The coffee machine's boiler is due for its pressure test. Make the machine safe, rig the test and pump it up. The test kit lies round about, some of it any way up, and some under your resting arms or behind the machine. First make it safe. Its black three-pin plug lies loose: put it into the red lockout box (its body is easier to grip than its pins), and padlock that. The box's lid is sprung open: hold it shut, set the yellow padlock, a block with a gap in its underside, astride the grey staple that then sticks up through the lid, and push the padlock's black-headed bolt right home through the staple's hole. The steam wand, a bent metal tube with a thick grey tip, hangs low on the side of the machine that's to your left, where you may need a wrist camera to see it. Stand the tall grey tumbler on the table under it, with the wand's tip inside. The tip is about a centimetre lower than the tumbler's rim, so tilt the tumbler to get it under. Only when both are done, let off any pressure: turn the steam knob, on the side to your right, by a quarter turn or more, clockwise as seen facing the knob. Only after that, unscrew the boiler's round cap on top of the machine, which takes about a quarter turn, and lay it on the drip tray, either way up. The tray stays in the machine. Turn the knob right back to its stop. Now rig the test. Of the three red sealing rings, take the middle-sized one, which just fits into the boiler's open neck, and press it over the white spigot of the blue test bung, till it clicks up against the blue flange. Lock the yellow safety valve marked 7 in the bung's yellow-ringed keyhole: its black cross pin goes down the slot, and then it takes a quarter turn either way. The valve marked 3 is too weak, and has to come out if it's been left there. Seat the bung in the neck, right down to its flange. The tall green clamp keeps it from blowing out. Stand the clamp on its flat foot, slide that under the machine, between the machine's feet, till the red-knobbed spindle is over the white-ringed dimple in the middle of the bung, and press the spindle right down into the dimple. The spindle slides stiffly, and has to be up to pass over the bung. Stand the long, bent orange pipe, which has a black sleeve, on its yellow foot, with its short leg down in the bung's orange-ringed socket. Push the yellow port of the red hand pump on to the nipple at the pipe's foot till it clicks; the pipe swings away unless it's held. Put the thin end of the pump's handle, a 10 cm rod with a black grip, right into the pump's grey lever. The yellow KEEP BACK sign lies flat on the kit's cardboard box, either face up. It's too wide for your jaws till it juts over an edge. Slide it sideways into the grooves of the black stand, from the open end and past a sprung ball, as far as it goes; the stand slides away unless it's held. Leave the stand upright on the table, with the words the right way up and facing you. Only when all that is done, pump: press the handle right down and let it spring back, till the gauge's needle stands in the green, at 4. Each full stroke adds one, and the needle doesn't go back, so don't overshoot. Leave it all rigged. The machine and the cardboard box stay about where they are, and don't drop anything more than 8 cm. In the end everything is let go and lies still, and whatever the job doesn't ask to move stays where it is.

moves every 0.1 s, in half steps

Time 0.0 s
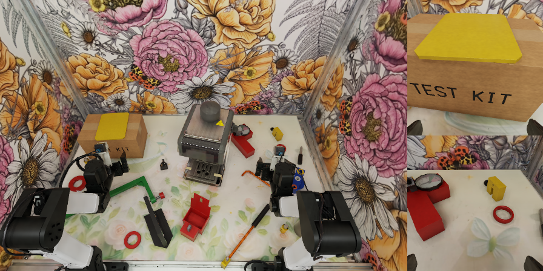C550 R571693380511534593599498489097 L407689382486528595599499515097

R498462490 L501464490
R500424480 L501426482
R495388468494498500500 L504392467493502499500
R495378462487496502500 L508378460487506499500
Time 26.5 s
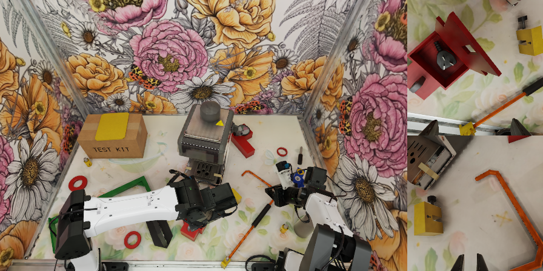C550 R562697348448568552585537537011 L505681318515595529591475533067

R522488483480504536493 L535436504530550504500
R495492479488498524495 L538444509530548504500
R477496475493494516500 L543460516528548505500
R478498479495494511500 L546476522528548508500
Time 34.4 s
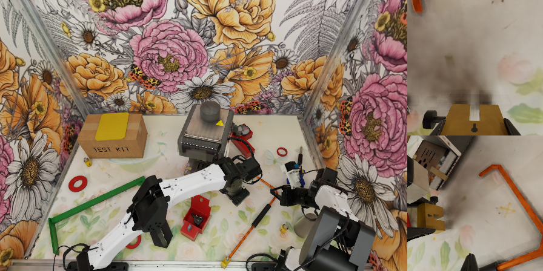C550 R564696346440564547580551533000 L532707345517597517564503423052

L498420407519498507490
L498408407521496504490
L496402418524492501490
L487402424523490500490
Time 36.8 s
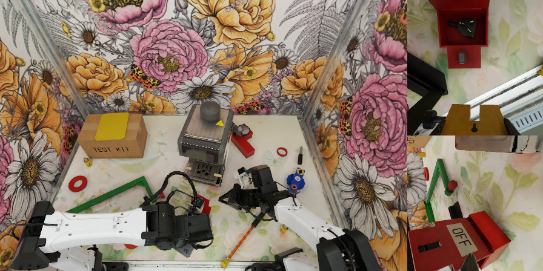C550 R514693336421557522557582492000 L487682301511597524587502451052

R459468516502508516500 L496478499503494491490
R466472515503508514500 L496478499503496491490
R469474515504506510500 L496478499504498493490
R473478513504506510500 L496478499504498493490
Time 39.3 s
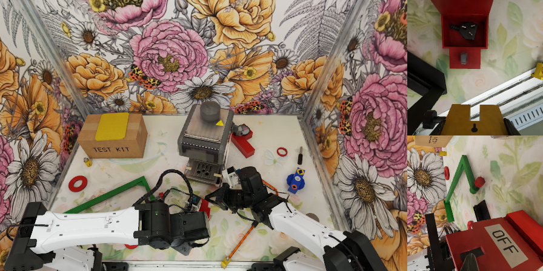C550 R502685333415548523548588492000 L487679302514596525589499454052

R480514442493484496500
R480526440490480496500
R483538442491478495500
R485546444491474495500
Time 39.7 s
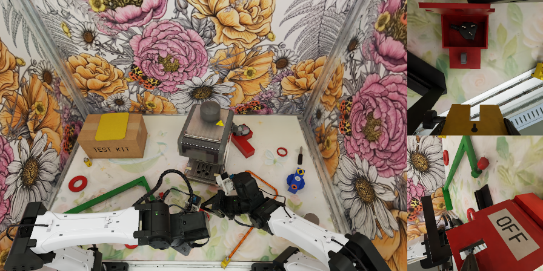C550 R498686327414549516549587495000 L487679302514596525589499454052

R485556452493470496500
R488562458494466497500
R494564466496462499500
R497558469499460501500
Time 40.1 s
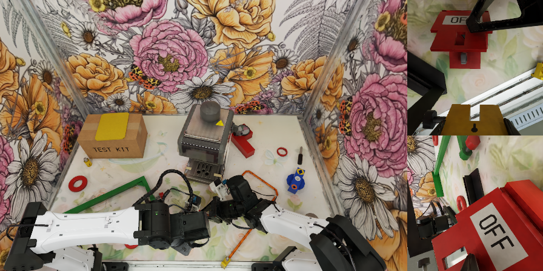C550 R496695322414551501551586500000 L487679302514596525589499454052

R501544476499466501500
R504536482500470500500
R505528489500474500500
R507530490499478499500
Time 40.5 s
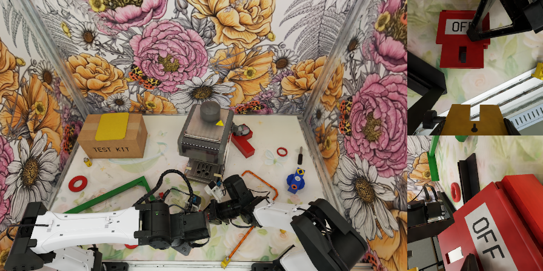C550 R495699320414549490549587509000 L487680302514596525589499454052

R508530489496482499500
R511532488496484496500
R511532488494486494500
R513534490493486493500
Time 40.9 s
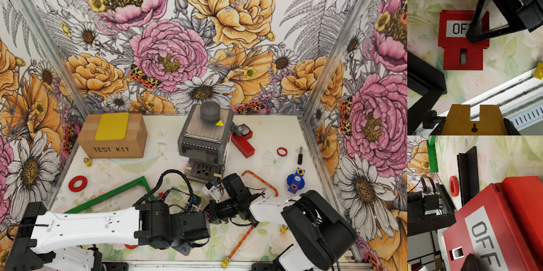C550 R494701320414548484546588514000 L487680302514596525589499454052

R514536491493488493500
R514532491491492492500
R515526493491496492500
R515522493493498490500
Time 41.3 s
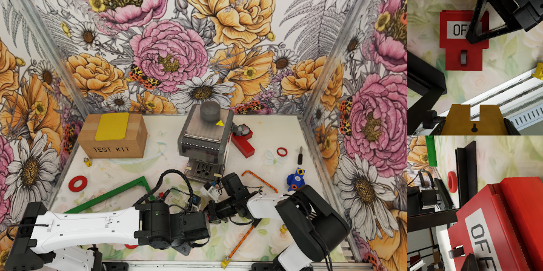C550 R494703320414548480545588516000 L487680302514596525589499454052

R515522493491500492500
R515522493490500490500
R515522493490502490500
R515522493490502490500
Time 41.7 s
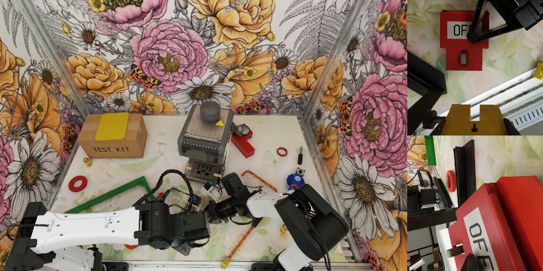C550 R494704320415548479546588516000 L487680302514596525589499454052

R513518493491502492500
R510514493494500494500
R506510494
R503506497
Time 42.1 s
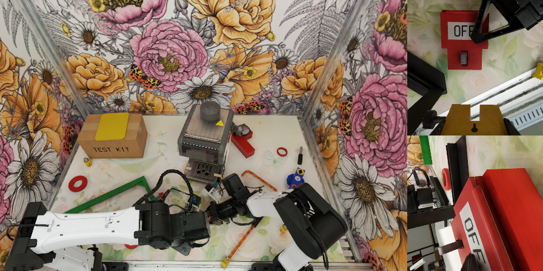C550 R496705319416549478547587514000 L487680302514596525589499454052

R501504499
hold
L505514518
L508528538501502501490
L508528535
L508532541
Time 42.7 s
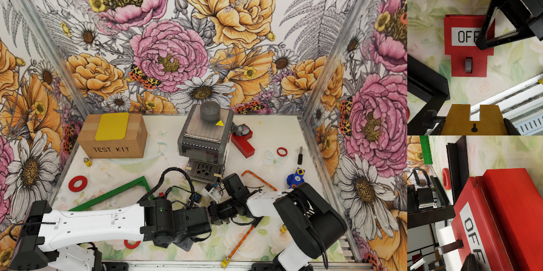C550 R496705319416549478547587514000 L487683305512596525589501453052

L512530537
L512530539
L511524529
L510520524
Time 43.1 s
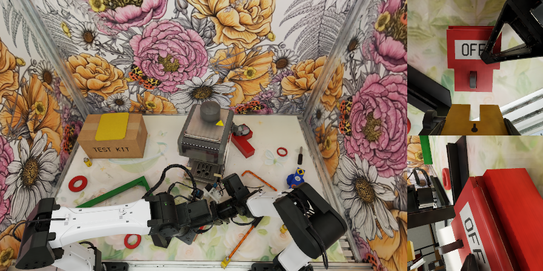C550 R496705319416549478547587514000 L488686310512596526588502453052

L510518521
L508518521
L506520520
L506518517
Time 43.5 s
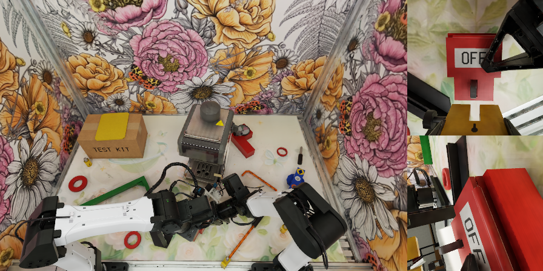C550 R496705319416549478547587514000 L489688313512596526588502453052

L506518517500500497490
L505518518
L505516515
L503512514
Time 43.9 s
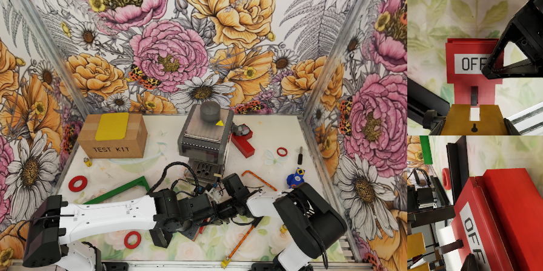C550 R496705319416549478547587514000 L489689314512596526588502453052

L503508508
L500508506
L500508506
L500508506
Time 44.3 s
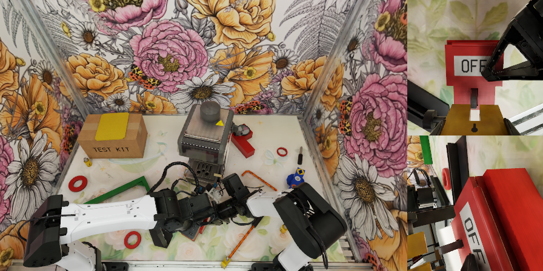C550 R496705319416549478547587514000 L489690315513596526588501453052

L499506504
L500504503
hold
hold
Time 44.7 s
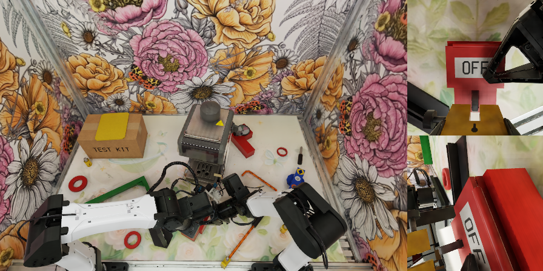C550 R496705319416549478547587514000 L489691315513596526588501453052

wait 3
L500502503
L502506507
L502506507
L502506504
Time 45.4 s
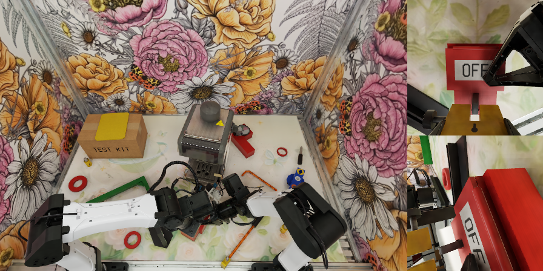C550 R496705319416549478547587514000 L490691316513596526588500453052

hold
hold
hold
L499512499
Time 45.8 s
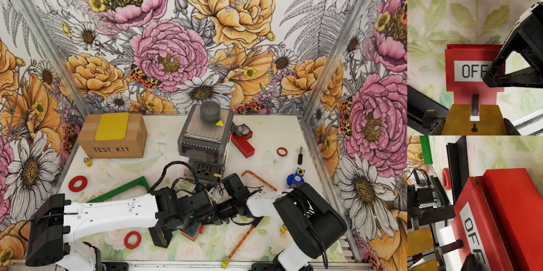C550 R496705319416549478547587514000 L490691316513596526588500453052

L499520499
L500524497
L504520498
L503518500
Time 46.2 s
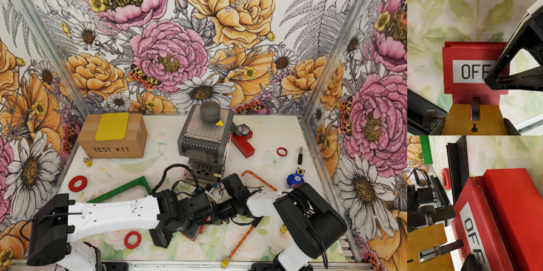C550 R496705319416549478547587514000 L489695316513596525588501453052

L503516500
L503516500
L504512501
L504508501
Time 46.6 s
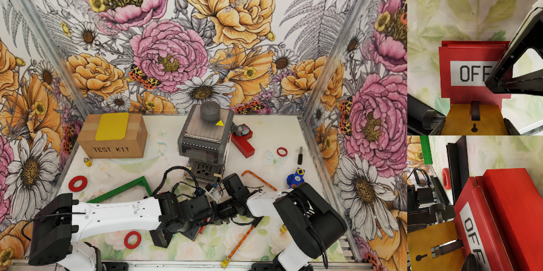C550 R496705319416549478547587514000 L489698316513596525588501453052

hold
hold
hold
hold
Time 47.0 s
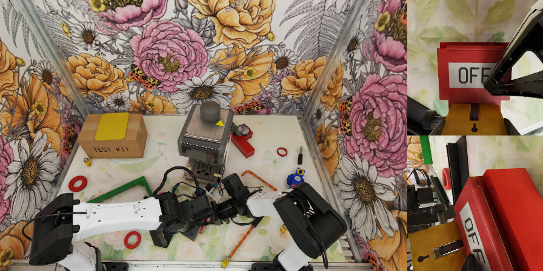C550 R496705319416549478547587514000 L490698316513596525588500453052

hold
L500498500501500501518
L499498499501500501518
L499498499501500501517
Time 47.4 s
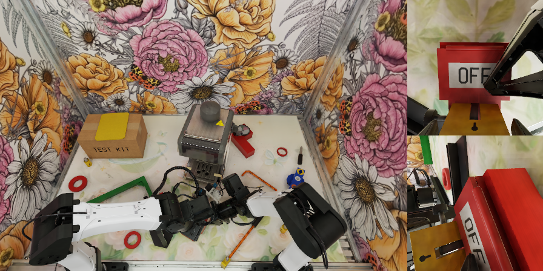C550 R496705319416549478547587514000 L490698316513596525588500453069

hold
hold
hold
L489502503500500500527
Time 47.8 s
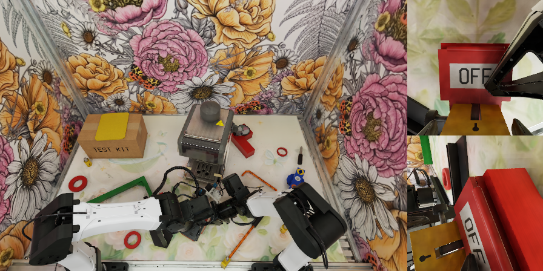C550 R496705319416549478547587514000 L490698317513596526588501453075

L480506506497500500527
L479506505497500500515
L487506505
L497504503498502493500
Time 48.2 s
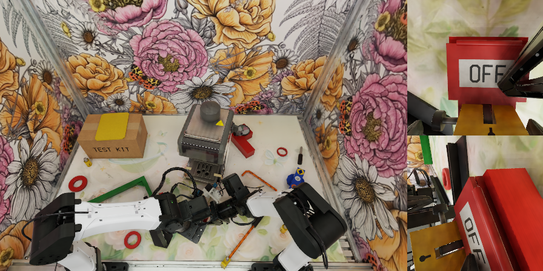C550 R496705319416549478547587514000 L487701317510596525588503453095

L501506501500502492500
L503506503500502492500
L506504503498502490500
L509504503498502490500
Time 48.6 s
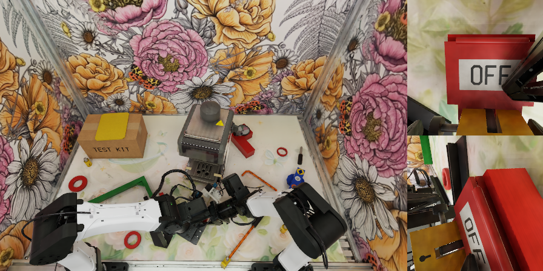C550 R496705319416549478547587514000 L486703317510596525588503453095

L507502501498500493500
L506498500498500493500
L506496500497500494500
L504496498497500494500
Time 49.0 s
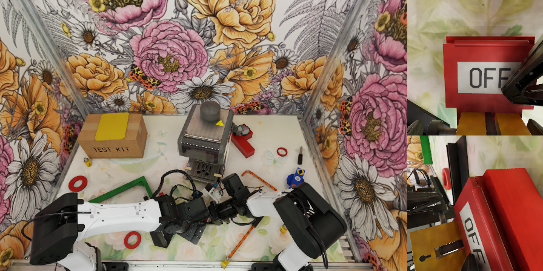C550 R496705319416549478547587514000 L486704317511596525588502453095

L503496500
L503496500
L503496500
L501496499
L501494499
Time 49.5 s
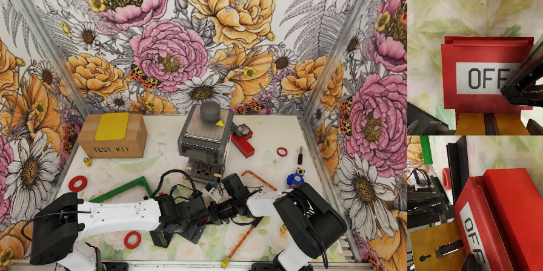C550 R496705319416549478547587514000 L487704317513596524588500453095

L501494499
L501496501
hold
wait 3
L500500500500500500493
